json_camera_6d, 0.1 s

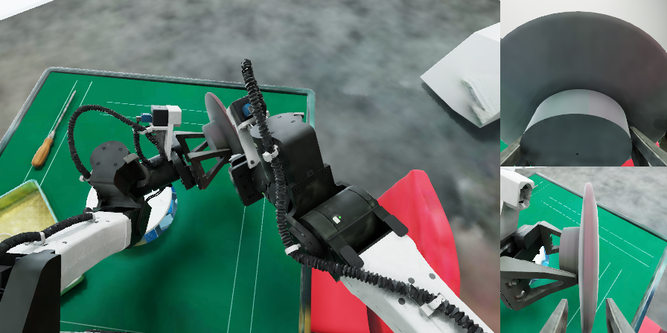R -8 -18 502, -39 -33 86, 86 -45 23, 36. L -64 -40 570, 87 -43 23, 42 43 -80, 87. Camera 698, 0 -47 -88
{"right": {"position": [-0.008, -0.018, 0.502], "rotation": [-0.312, -0.831, -0.461, 0.864, -0.449, 0.225], "gripper": 0.036}, "left": {"position": [-0.064, -0.040, 0.570], "rotation": [-0.244, -0.797, -0.552, 0.419, 0.427, -0.801], "gripper": 0.087}}

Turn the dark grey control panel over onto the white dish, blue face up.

{"right": {"position": [-0.004, -0.025, 0.497], "rotation": [-0.291, -0.835, -0.467, 0.878, -0.427, 0.217], "gripper": 0.000}, "left": {"position": [-0.065, -0.040, 0.574], "rotation": [-0.246, -0.807, -0.537, 0.426, 0.407, -0.808], "gripper": 0.045}}
